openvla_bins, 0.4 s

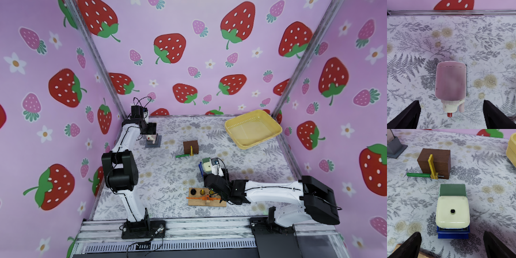R 98 224 833, -22 -24 94, 97 -19 18, 77. L -274 5 966, 0 10 99, 100 0 0, 78. Camera 911, 0 -64 -77

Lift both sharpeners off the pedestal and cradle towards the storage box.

128 127 128 129 128 128 222 128 128 128 128 129 128 221
